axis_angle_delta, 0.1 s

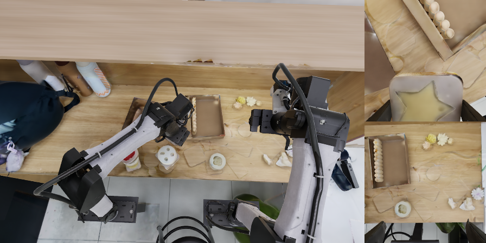R 274 -293 305, 43 -1 -90, -2 -100 0, 92. L 291 -1 132, 19 -13 -97, -53 -85 1, 77. Camera 20 -33 852, 41 1 -91, 3 -100 1

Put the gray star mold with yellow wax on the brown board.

left position: 3.6 6.9 -1.3; rotation: -0.04 -0.19 0.98 12.6; gripper: 6.6
